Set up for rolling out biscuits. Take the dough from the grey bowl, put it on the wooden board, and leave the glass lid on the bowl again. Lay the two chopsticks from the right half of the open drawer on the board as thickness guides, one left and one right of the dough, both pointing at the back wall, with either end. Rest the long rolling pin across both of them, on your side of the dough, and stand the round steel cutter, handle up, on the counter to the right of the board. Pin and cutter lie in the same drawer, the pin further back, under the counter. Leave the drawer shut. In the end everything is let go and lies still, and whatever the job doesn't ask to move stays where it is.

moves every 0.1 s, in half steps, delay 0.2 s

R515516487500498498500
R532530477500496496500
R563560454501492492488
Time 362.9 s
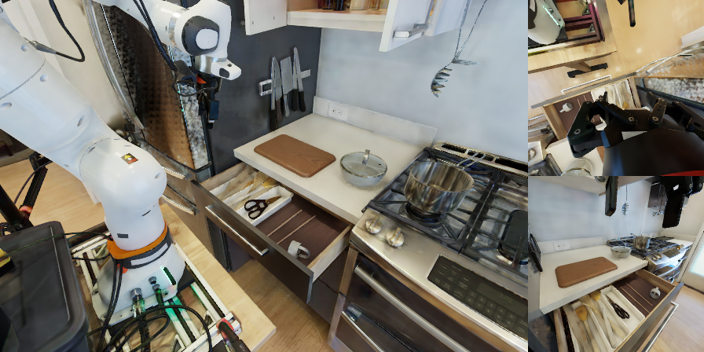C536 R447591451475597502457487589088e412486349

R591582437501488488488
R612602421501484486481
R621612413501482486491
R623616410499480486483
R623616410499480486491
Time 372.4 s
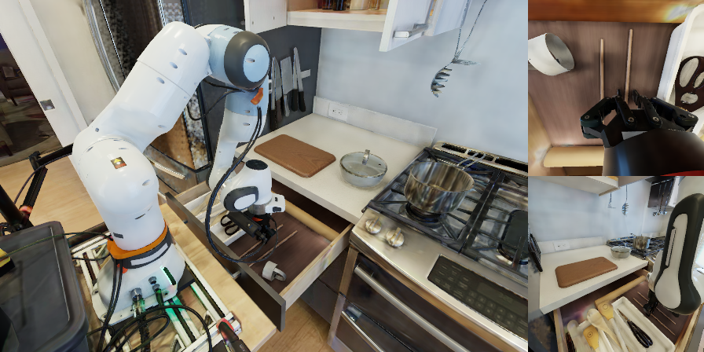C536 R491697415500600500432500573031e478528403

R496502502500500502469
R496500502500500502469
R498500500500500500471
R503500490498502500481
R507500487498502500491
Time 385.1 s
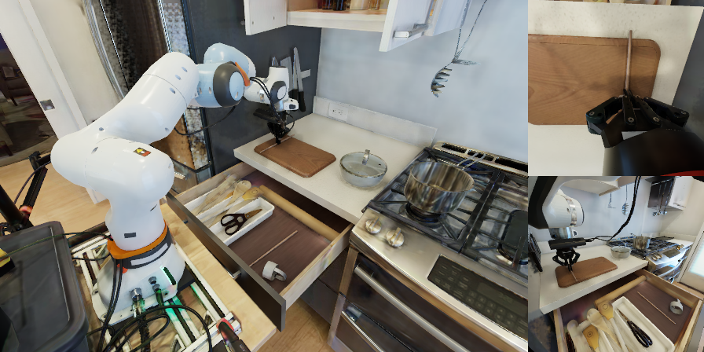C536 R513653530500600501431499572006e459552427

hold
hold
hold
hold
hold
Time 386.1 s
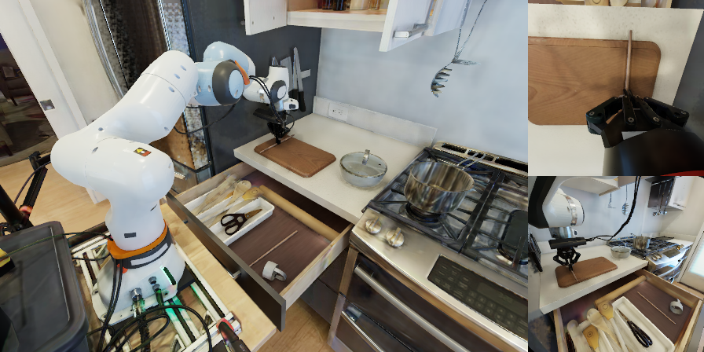C536 R513652529500600500431500572006e459551427

R502500504500500500518
R502500504500500500509
R502474504502496500500
R502448504504492498500
R508400499508484497500
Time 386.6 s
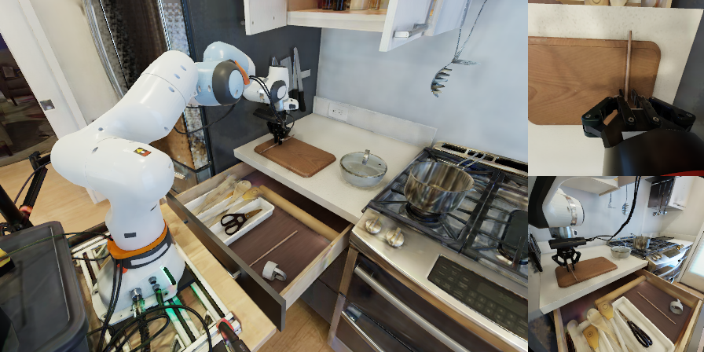C536 R513652529500600500431500572025e458550427

R513364487513476493500
R537348455515470491507
R558346423517464492507
R587382388517462492508
R606418366515462491500
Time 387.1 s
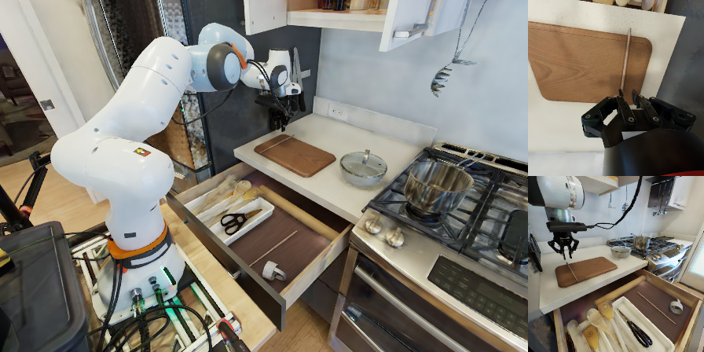C536 R518633531504600509424497565029e458538423

R611460356515464493505
R608486358517464496500
R606500366517466496500
R607502374518466496500
R608498380519466494500
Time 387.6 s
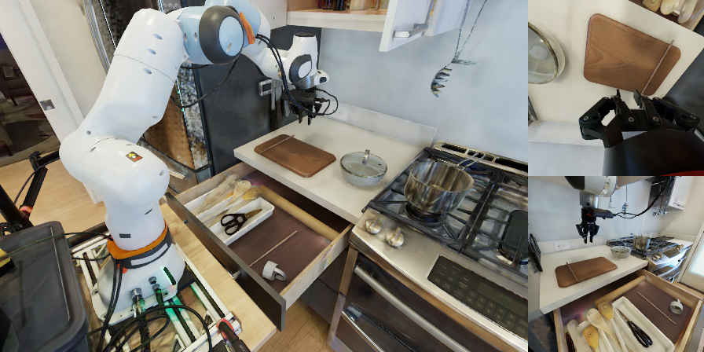C536 R546619505508598520412498548037e465519407

R612492386521466494500
R613490389521466494507
R617490391521466492507
R616494399519470492507
R618502407519472492500
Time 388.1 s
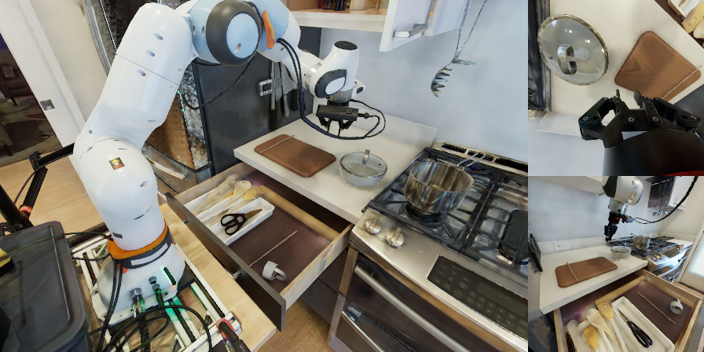C536 R568619482508595530406498533042e475516395

R599514431517478496500
R585524456514482497500
R562524484510486501500
R544522502508490501500
R528512517508492501500
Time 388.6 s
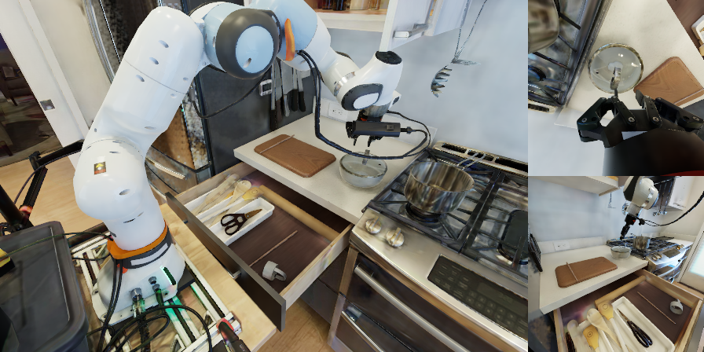C536 R588620461508593536402500522046e483519384

R518504522508492503500
R512498521508492503500
R510496519508494503500
R510496517508494503500
R509498515508494503500
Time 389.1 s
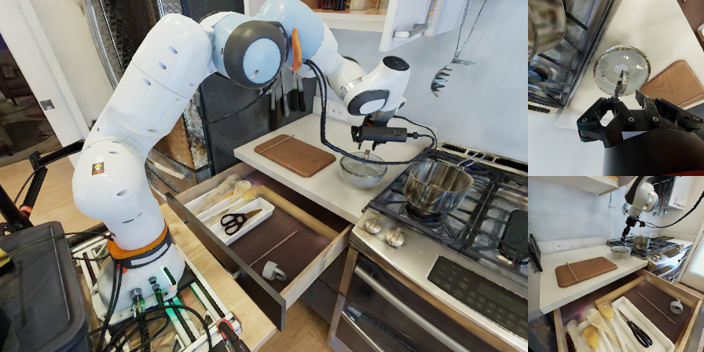C536 R591623460508593537402500520046e486522384

R509500511506494501500
R507502507
R504502504
R500500504
R498498504
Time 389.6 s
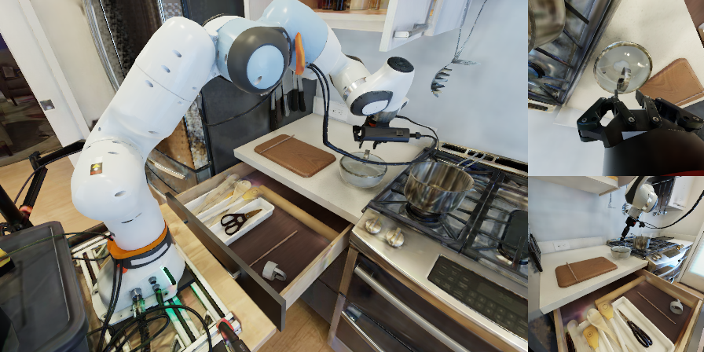C536 R592623461506591540402499518046e488524383

hold
hold
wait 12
R500504496498510500500
R502510496498518500500
R506518499500528500500
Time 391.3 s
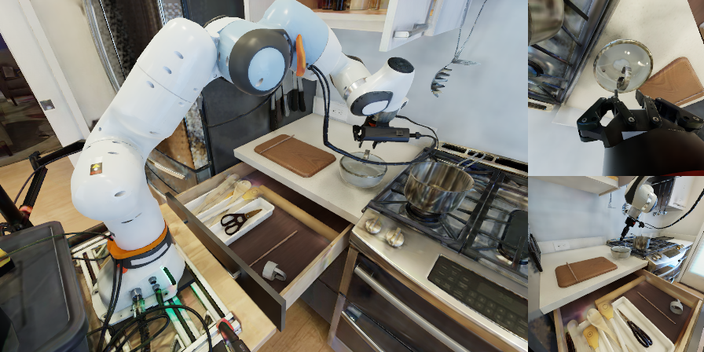C536 R592623462506591541401499517046e488525384

R508524501500536500500
R508532501500532498500
R508538501500526498500
R508538501500518498500
R510536499502512498500
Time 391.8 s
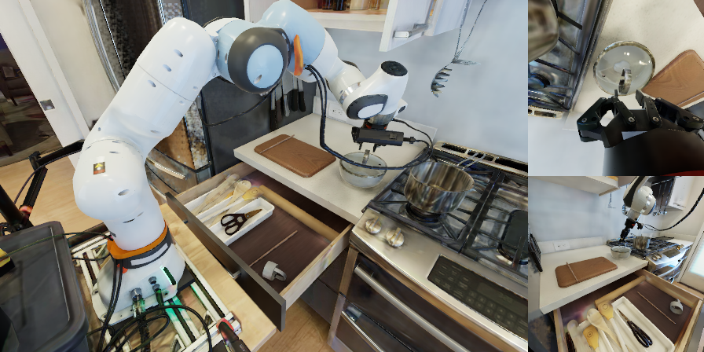C536 R593626462511592538405498531046e487525385

R512528501502508498460
R512520501502508498460
R512514503502506496460
R512510505502506496467
R508486505502506496477
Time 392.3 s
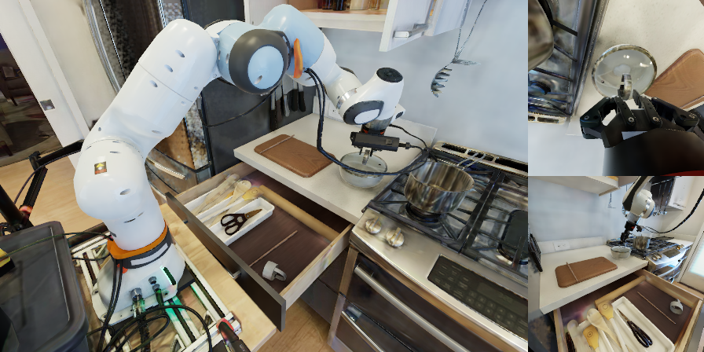C536 R593630462512592537406498535023e487525386

R501462506502504498483
R478442518502504498483
R455426528502504498483
R409436549
R371456564
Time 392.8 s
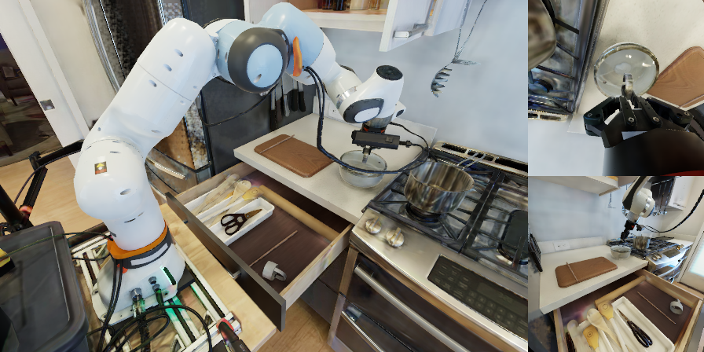C536 R593627463513592538407499536017e486524387

R342474575
R329486580
R334500574
R345510567500504496490
R385538545500504496490
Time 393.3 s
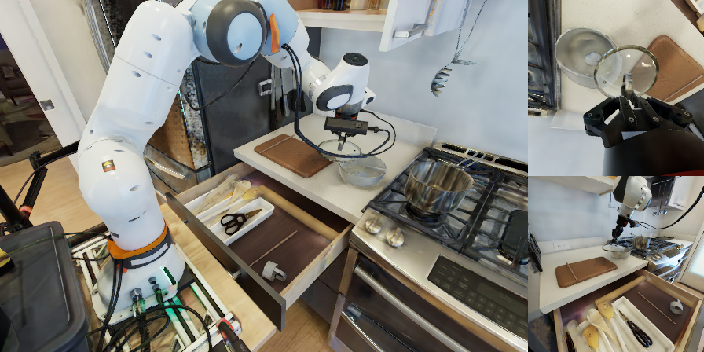C536 R569622477512592538406498535017e476514390

R421560528500504496490
R461566510503504494490
R490564503503506494490
R506552505505504494490
R511540511504504496490
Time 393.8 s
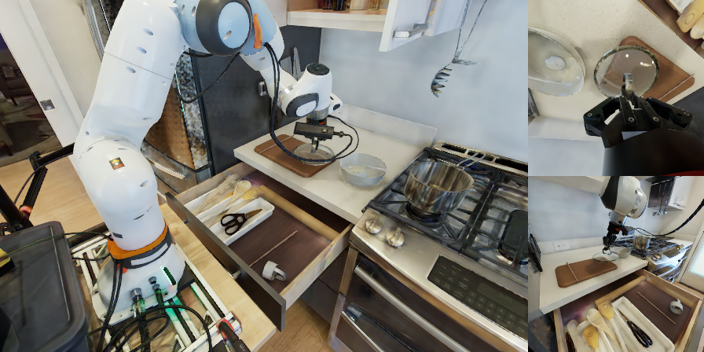C536 R548634485512592536407498536017e470512395

R511526515506502497490
R510516519506502497490
R512506521507502495490
R512504519506500497490
R510504519506500497490
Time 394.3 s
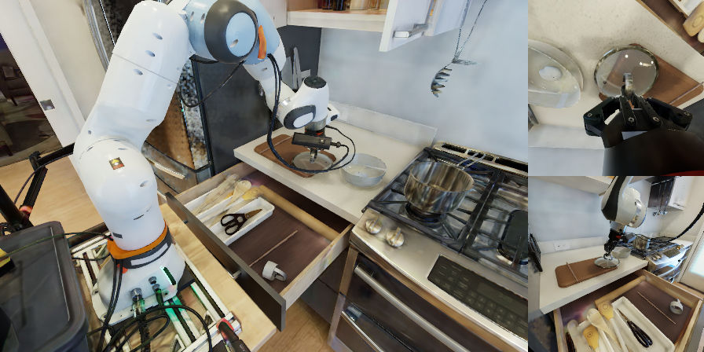C536 R548640483513593535407499537017e472515396

R510504519506500497490
R510504519506500497490
R510502519506500497490
R510502519
R510502519
R509502515
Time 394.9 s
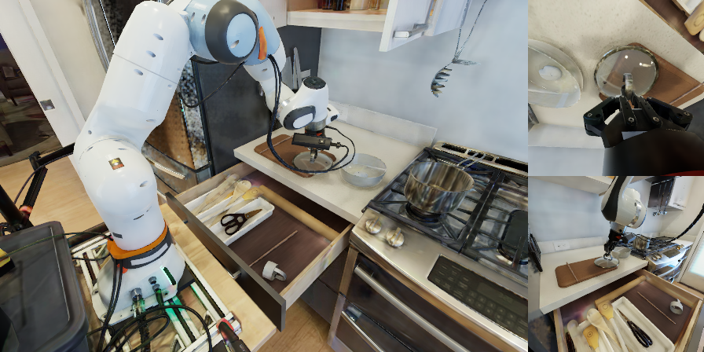C536 R549640484513592536407499537017e472515396

R509502513
R507502509
R506502505
hold
hold
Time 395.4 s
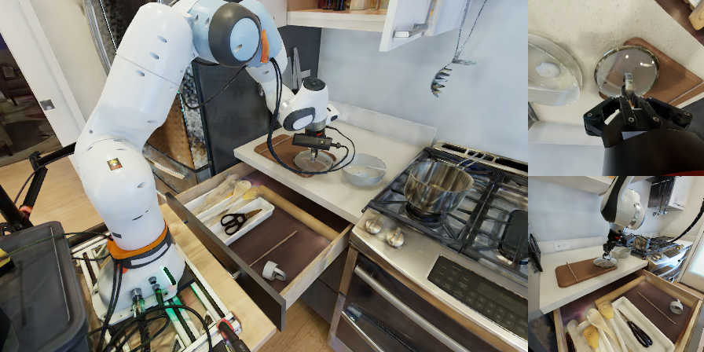C536 R550641486514591538407499537017e473516396

hold
hold
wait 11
R498502498498500500523
R498500498498500500523
R498500498498500500523
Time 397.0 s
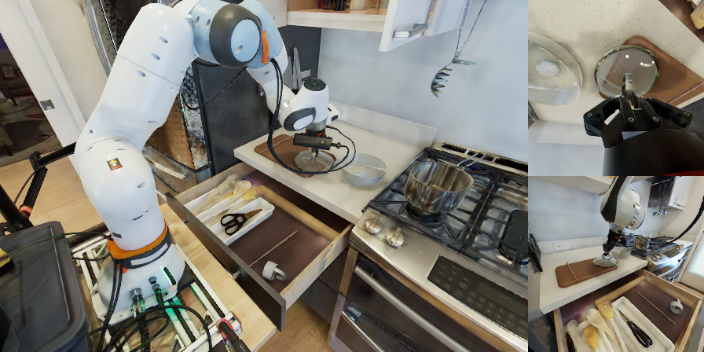C536 R550641486515591539407499537017e473516396

R498498500498500500515
R504480498498502500507
R511464495498504500500
R547456474498520502506
R577450455498534504505
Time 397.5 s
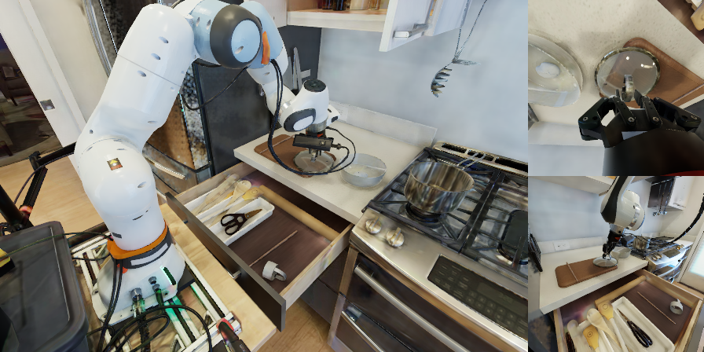C536 R550641485515591538407499537041e474517396

R615462431495552508509
R641476417495562508505
R651488416493566507507
R654502421493566507500
R632510441493556505505
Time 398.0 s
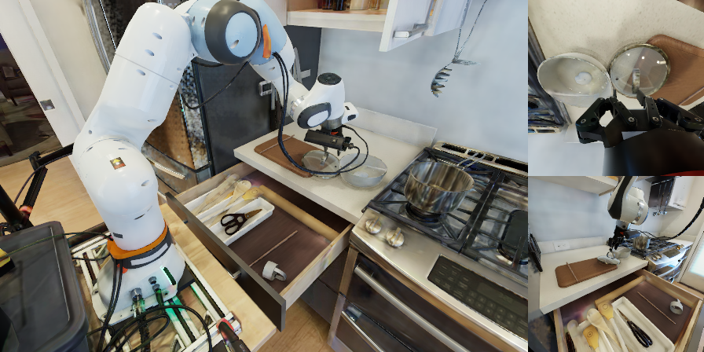C536 R568636474522592532419499559052e474517396

R613514457494548503500
R583514476496536504500
R561510488496526504500
R538506498496516502500
R522504502496510502500
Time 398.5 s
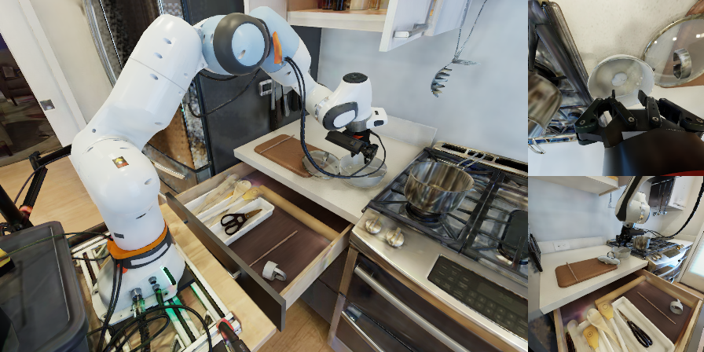C536 R590636461528594522442498582057e478524399

R512502503496508502500
R508500501498506502500
R506500499496506502500
R506500497496506502500
R506500499
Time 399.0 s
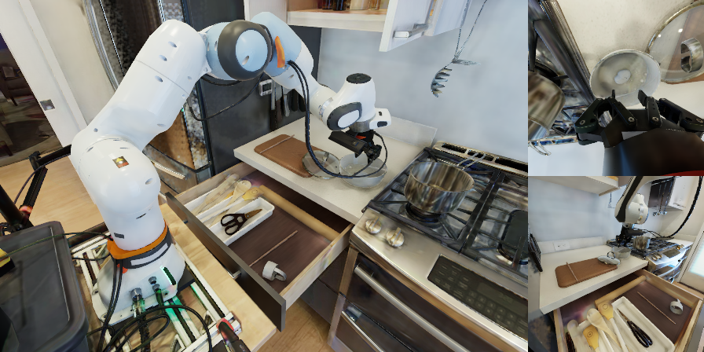C536 R592637461529594521445499583057e479527400

R504500500
hold
hold
hold
hold
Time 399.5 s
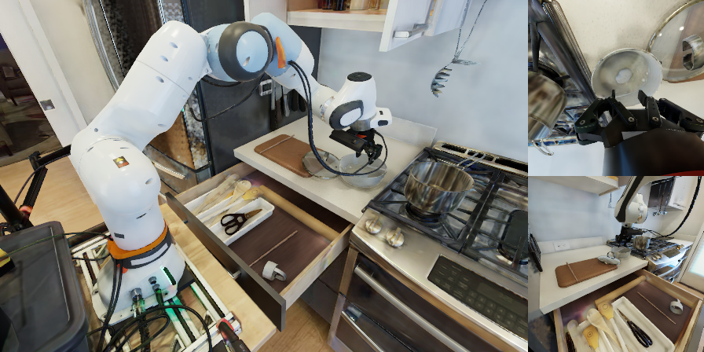C536 R593637461528594518447500585057e480528400

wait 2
R502520502
R504540504
R505562507
R509576511
R511570511
R513560513506500497500
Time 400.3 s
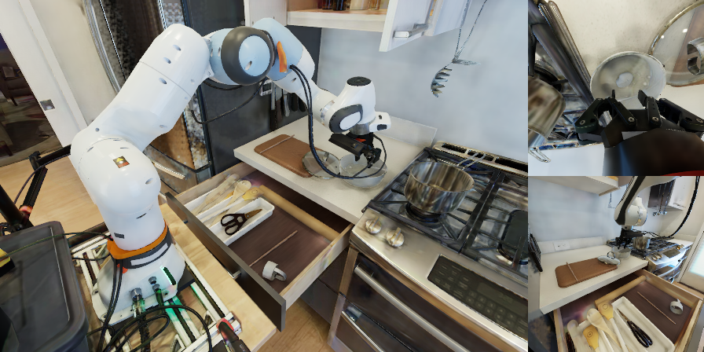C536 R593642461527595517447500585057e481530401

R511544511506500497500
R511532511508500497500
R509520509508500497500
R509514509508500497500
R509510507508500497500
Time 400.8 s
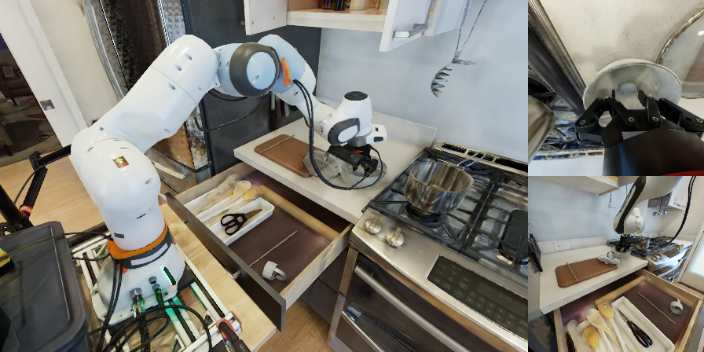C536 R593653461527595515446502584057e483537403

R507508507508500497500
R507506507508500497500
R507502509508500497500
R507500509508500497500
R507500509508500497500
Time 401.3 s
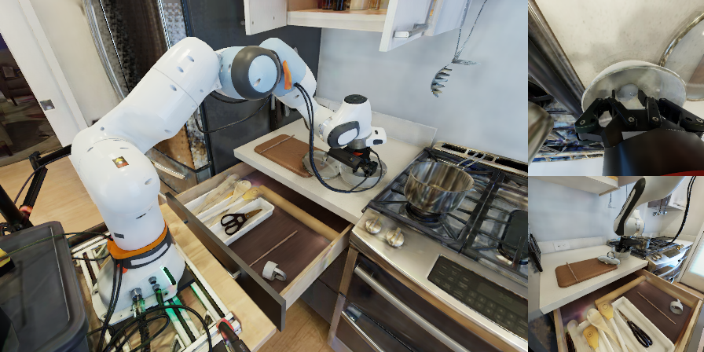C536 R593655461527595516446501584057e484538403

R507500509506500497500
R506500505
hold
hold
hold
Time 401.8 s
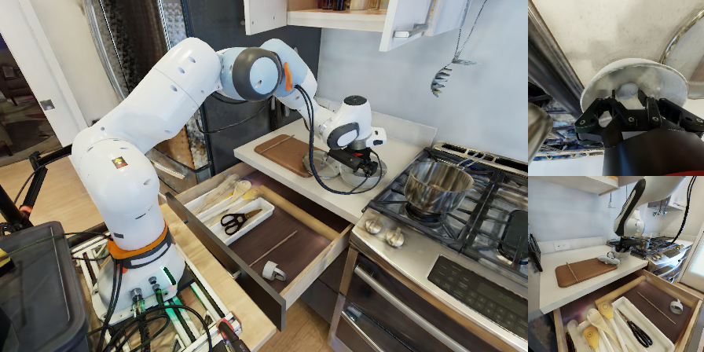C536 R594655461529594518447500585057e484539403

hold
hold
hold
hold
R498500500500500502460
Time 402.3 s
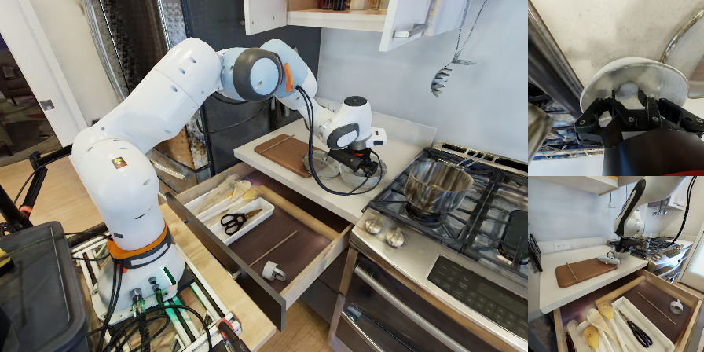C536 R594655462529594519446500584057e485539403

R498500500500500502460
R498500500500500502460
R498500500500500500460
R498502500500500500462
R498500500500500500462
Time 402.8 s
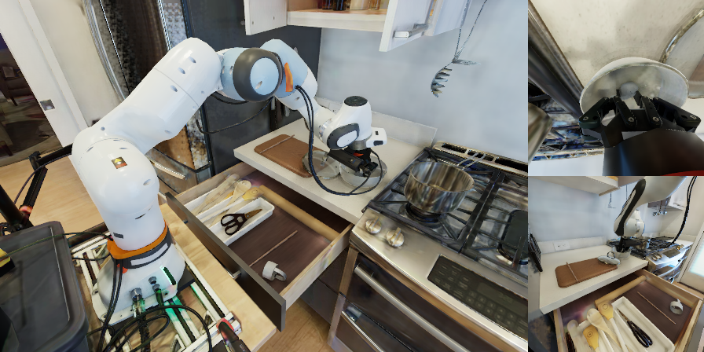C536 R594655462529594519446500584038e485539403

R498478498500500500462
R496454496
R492410495
R487372493
R461372506498496504490
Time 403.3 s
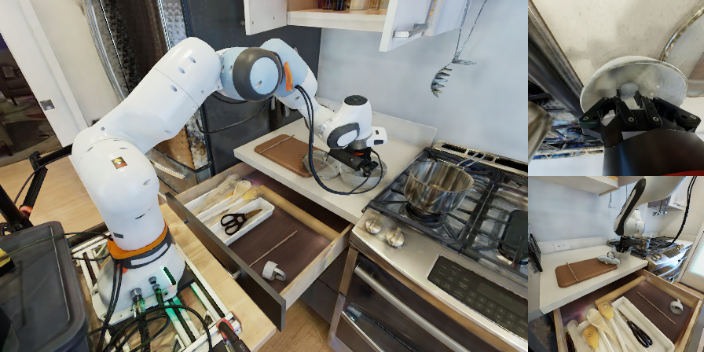C536 R594653462529594519446499584038e484538402

R436386518495494506490
R401430549493490505490
R378468574492488503490
R364496591490488503490
R361508601490488501490
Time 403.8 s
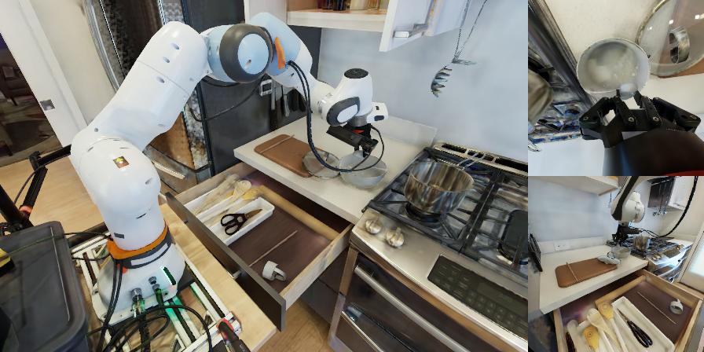C536 R590634471528593524443496582038e479528402

R367508602492488499490
R376504600492488497490
R382500601494490495490
R385500603494490495490
R391510604494490495490
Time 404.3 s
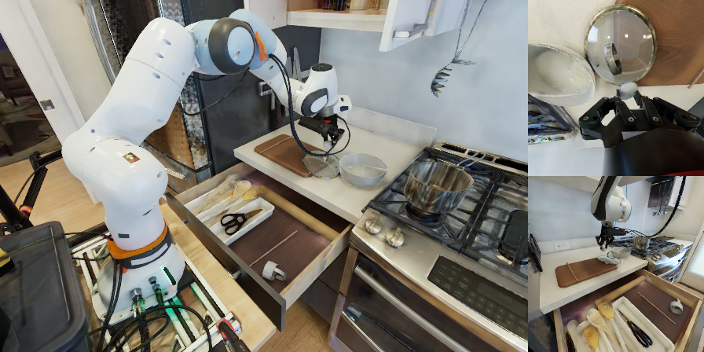C536 R564636496523594525434496575038e469526410

R397520606496490496490
R421542589496494496490
R445560573496496496490
R473566548497500494490
R493564533497502494490
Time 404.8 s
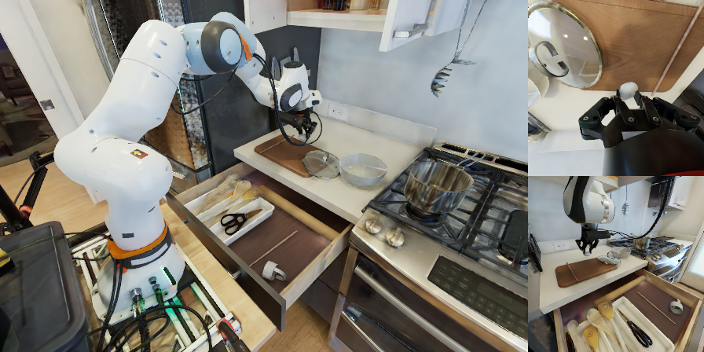C536 R539640518520594527427496568038e461529417

R504552522499502494490
R508540519499504494490
R509526515499504494490
R507518513499504494490
R507512511499504494490
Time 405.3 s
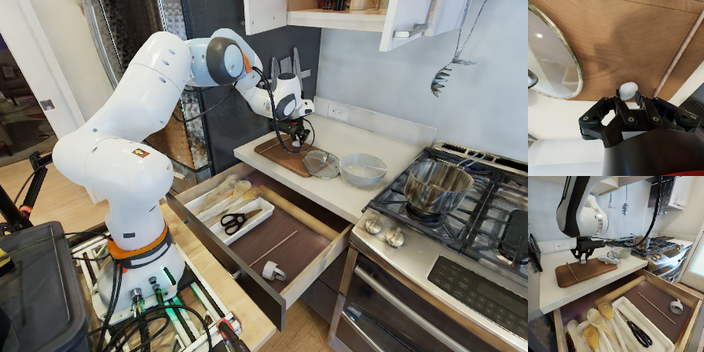C536 R537650522520595526426497567038e461537422

R505508511499502494490
R507504509501502494490
R505502507501502494490
R506502505499504494490
R506502505499504494490
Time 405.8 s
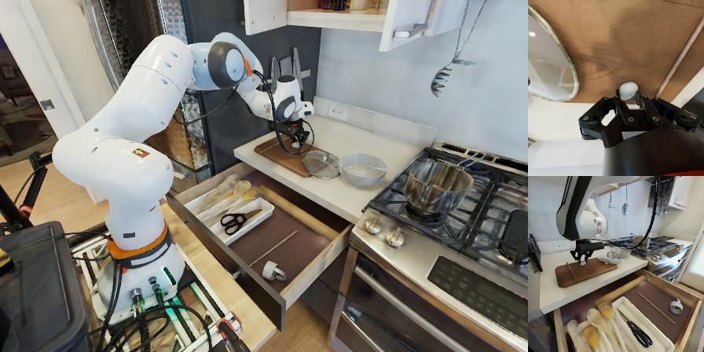C536 R537652523520595526426497567038e461539422

R506502503499504494490
R506502503
R506500501
R504500500
R504500498
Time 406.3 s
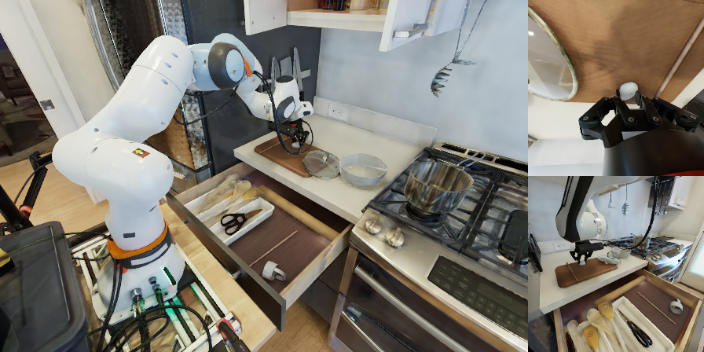C536 R537652523522594525427498568038e461539423

R504500498
hold
hold
hold
hold
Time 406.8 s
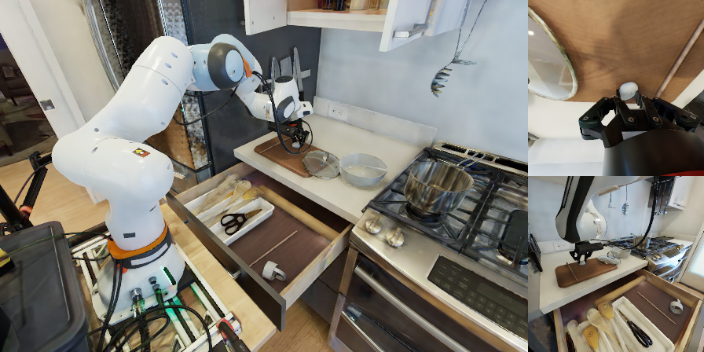C536 R537652524523594525427499569038e460539423

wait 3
R498500500500498500520
R498498500500498500520
R498498500500498500520
R498498500500498500513
R498476500502496500500
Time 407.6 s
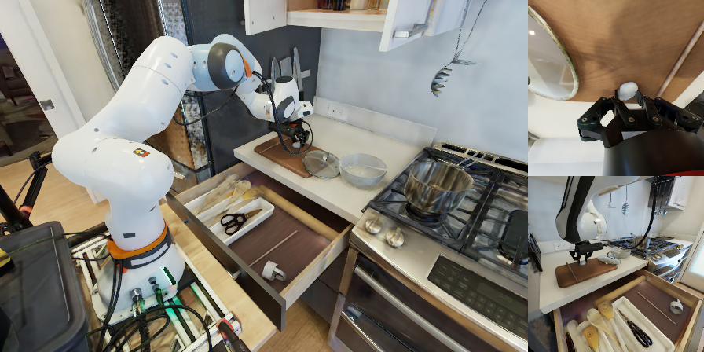C536 R538652523523594525427500569049e460539423

R498454500506492501500
R501414492510486503500
R502382480514482505500
R509376445517476508495
R515384413521474510495
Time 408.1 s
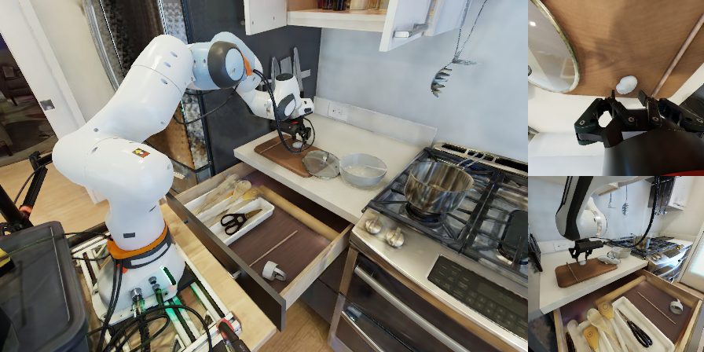C536 R540645525524593530425498566057e463536419

R525418372521472510494
R531450346521472510500
R535474331519472508500
R535484331520472506500
R529488344520472504500
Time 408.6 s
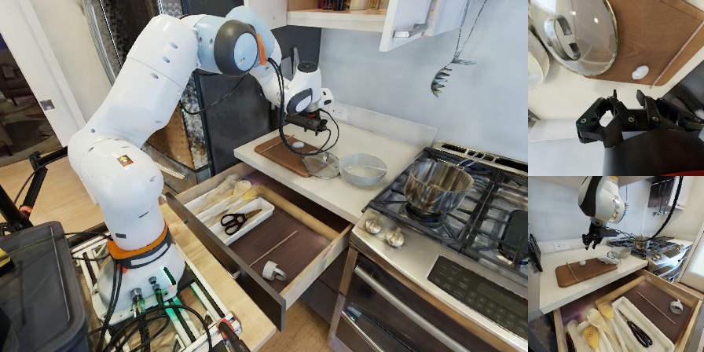C536 R553631507514588544416487553050e473523402

R524490360518474502500
R508500394514480501500
R495510425510484501500
R478514462508488503500
R471516485506490503500
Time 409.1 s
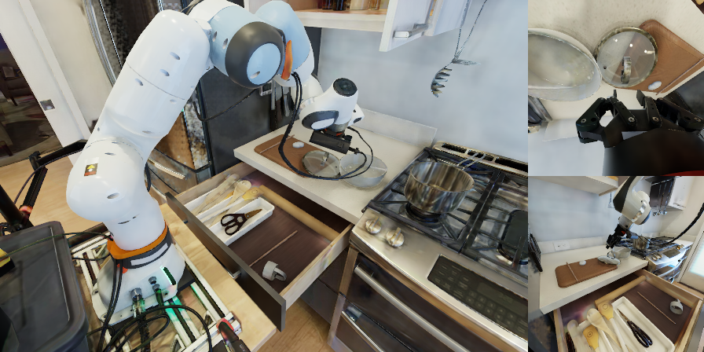C536 R564633481508584553411482542050e485519382

R472508501506492503500
R473500505504494502500
R477494508
R479490506
R481490506
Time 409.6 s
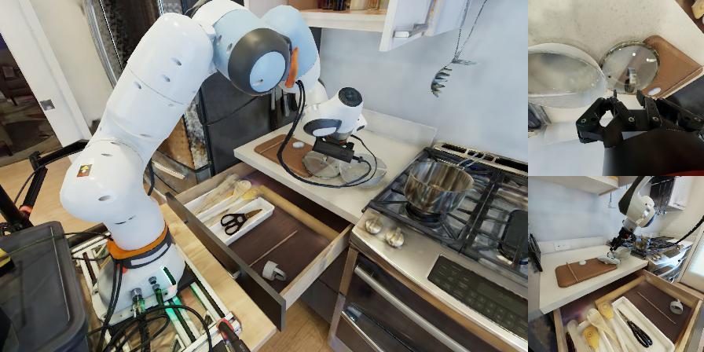C536 R563636477506584555410481539050e487520378

R482490504
R484490502
R486492499
R490494495
R495494493
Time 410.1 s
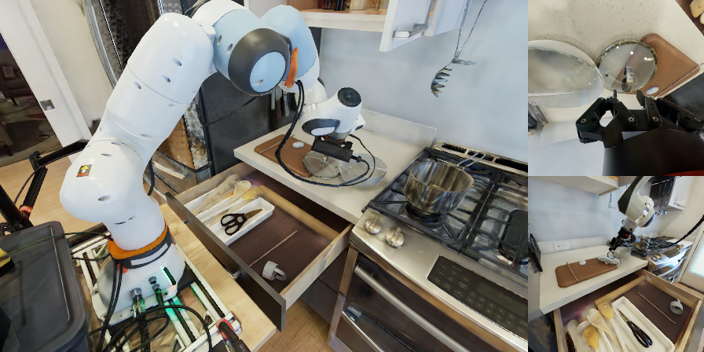C536 R562636478505583556409480537050e487519378

R497494494
R496494496
R498496498
hold
hold
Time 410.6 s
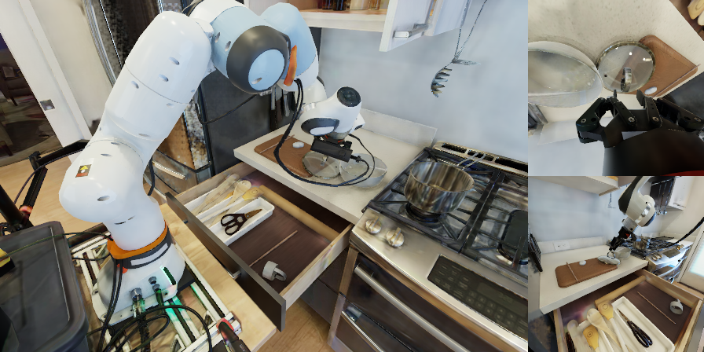C536 R561635477505583556409480537050e486518377

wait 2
R498518504498502500500
R495532508496504500500
R495544512
R498552518496506498500
R504550518498506496500
R508544519498506496500
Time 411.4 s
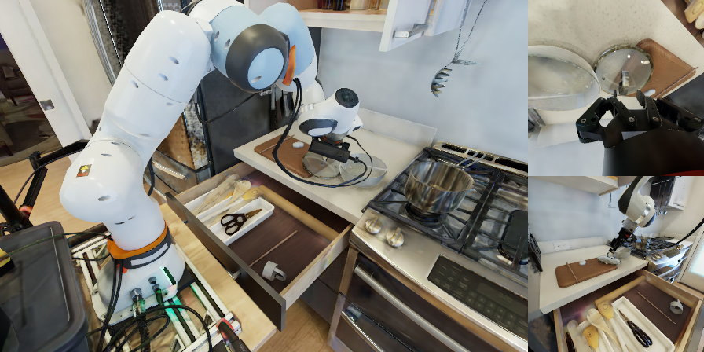C536 R559637477503583555409480537050e486519378

R513534515500506496500
R515522512500506496500
R519516512500506496500
R517512512500504496500
R517512512
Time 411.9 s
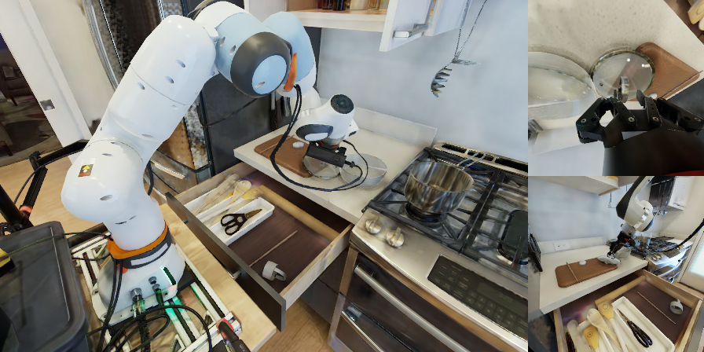C536 R557642478504584554409480537050e487521380

R517512512
R515510512
R513510511
R511506509
R508502505
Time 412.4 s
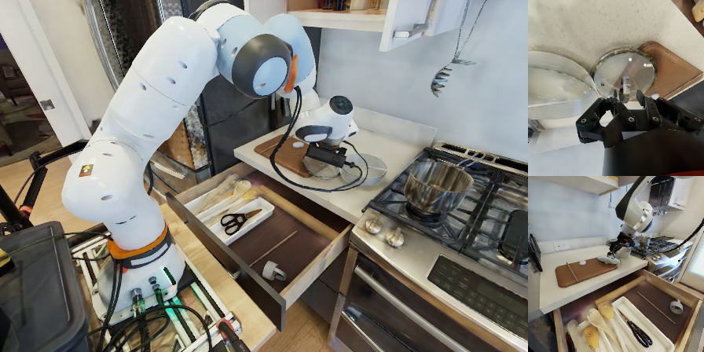C536 R558643479506584554410481539050e488522380

R506500501
hold
hold
hold
R496500498
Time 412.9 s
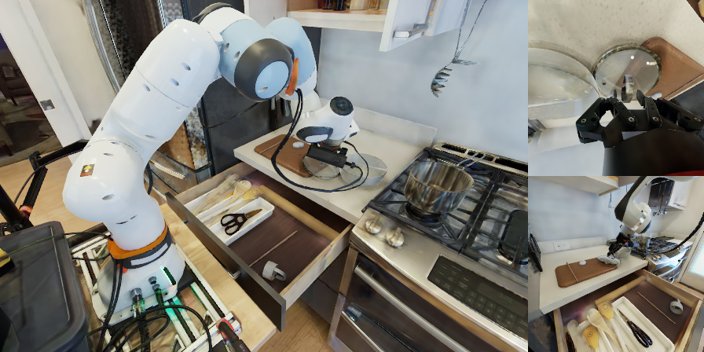C536 R560644480507583555410481539050e488523381

R496500498
R496500498
R496500498
R496500498
R496500498
R496500498
R496500498
R496500498
R496500498
R496500498
R496500498500500502460
R496500498500500500460
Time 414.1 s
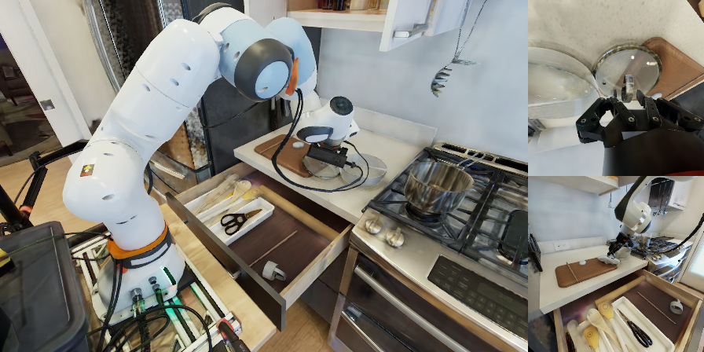C536 R560644480507584555410482539050e488523381

R496500498500500500460
R498498498500500500462
R500498498500500500472
R500496500500500500482
R487482507496500498484
